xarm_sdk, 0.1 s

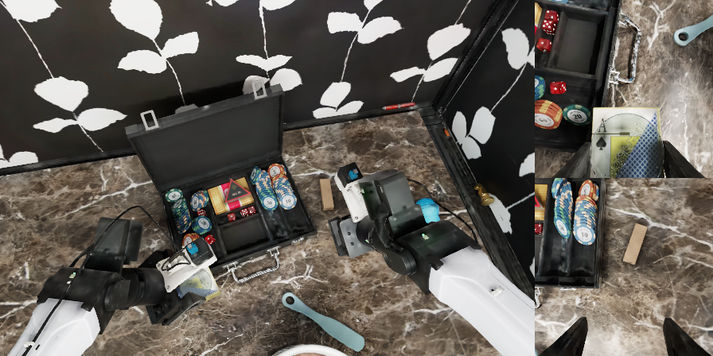R 434 -212 114, 51 9 -85, 18 -98 0, 70. L 380 101 85, 10 -54 -84, -95 -31 9, 62. Camera 211 -9 766, 47 -9 -88, -19 -98 0
right.set_servo_cartesian([433.9, -212.3, 114.1, 179.8, -31.6, 10.7])
right.set_gripper_position(651)
left.set_servo_cartesian([379.7, 100.8, 84.8, 173.9, -32.6, -68.5])
left.set_gripper_position(576)

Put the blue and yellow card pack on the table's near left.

right.set_servo_cartesian([433.9, -212.3, 114.1, 179.9, -31.5, 10.8])
left.set_servo_cartesian([379.6, 124.3, 114.0, 179.6, -37.5, -69.5])
left.set_gripper_position(472)
